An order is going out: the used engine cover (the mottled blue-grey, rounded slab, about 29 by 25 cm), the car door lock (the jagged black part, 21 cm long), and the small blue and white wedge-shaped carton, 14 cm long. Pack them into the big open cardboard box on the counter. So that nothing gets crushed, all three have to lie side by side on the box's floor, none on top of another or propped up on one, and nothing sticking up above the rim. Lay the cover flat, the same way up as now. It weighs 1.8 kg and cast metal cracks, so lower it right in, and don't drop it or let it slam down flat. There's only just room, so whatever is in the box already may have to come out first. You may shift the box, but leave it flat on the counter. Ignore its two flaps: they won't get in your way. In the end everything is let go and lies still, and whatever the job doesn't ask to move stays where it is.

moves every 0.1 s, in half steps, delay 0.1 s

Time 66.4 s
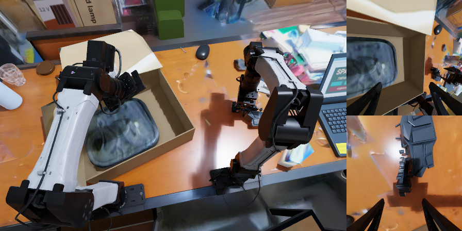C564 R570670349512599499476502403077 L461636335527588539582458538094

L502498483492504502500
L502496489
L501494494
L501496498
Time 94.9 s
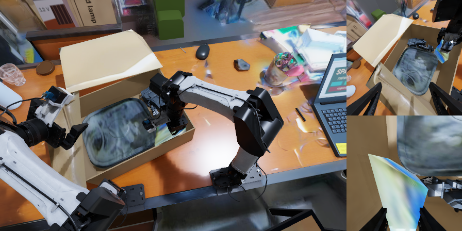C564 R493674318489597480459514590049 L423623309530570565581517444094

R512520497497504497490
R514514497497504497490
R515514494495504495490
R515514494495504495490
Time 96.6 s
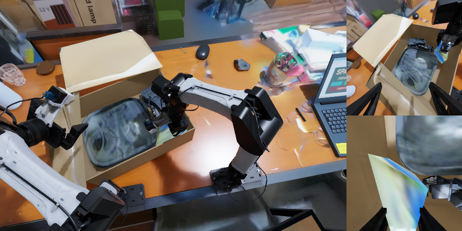C564 R495677317491597478461517591060 L423623309530570565581517444094

R501452512
R500404527
R500366535
R500362533505500503508
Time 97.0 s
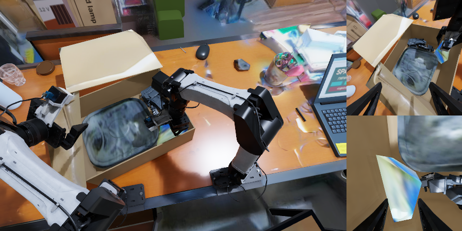C564 R494666321489597479462516591061 L423623309530570565581517444094

R507378519502504500508
R512406505500512498507
R510418506500520502500
R502422510504530507505
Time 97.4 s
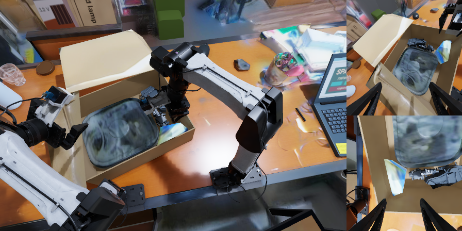C564 R493649325485597482467512593070 L423623309530570565581517444094

R493420514509536512500
R488416517512538516505
R486410520515540519500
R484400520517542520505
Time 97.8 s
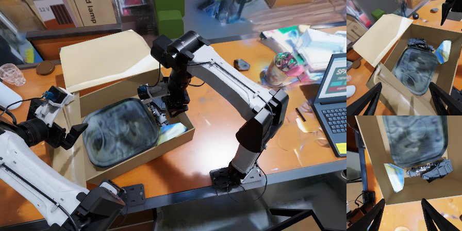C564 R491640327478597487483509598076 L423623309530570565581517444094

R485396522520546522500
R490418517517534519500
R498446509513522511500
R503466505510512508500
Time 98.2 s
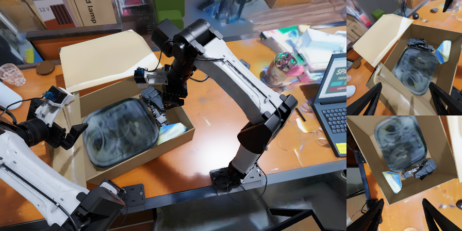C564 R490631329470595496500505600079 L423623309530570565581517444094

R502472508512506505500
R500472508512504505500
R500472508514502505500
R500474508512500505500
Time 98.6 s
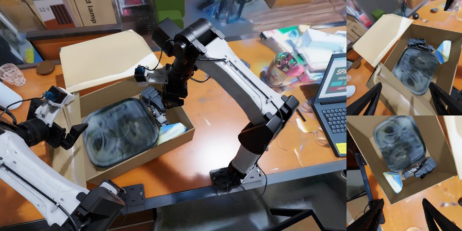C564 R490630330469595497503504600079 L423623309530570565581517444094

R501480506509500504500
R500490502507500502500
hold
hold
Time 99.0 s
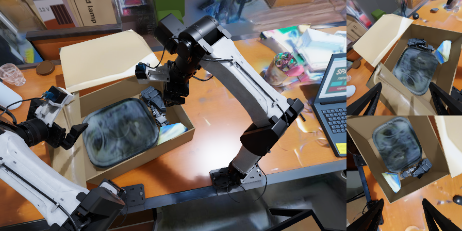C564 R491627330468595501503500600079 L423623309530570565581517444094

R496504501
R496506501
R496506501
R496506501
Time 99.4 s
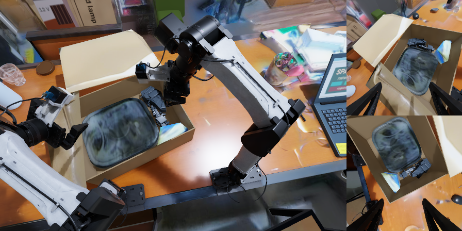C564 R491626330468595502503499600079 L423623309530570565581517444094

R498506500
R498506500
R500504500
hold
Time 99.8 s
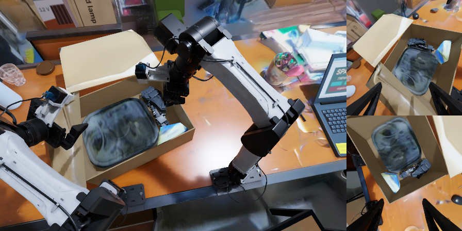C564 R490627330468595501503500600079 L423623309530570565581517444094

hold
hold
hold
hold
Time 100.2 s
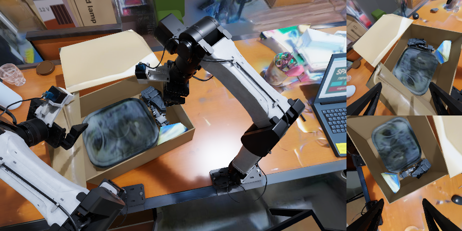C564 R490627330468595501503500600079 L423623309530570565581517444094

hold
hold
hold
hold
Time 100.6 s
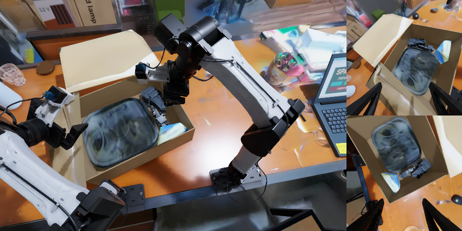C564 R490627330468595501503500600079 L423623309530570565581517444094

hold
hold
hold
hold
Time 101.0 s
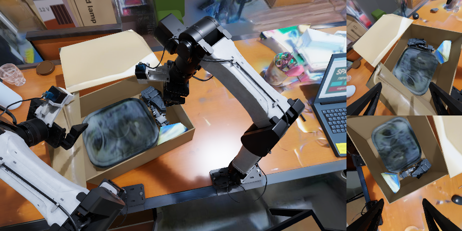C564 R490627330468595501503500600079 L423623309530570565581517444094

done
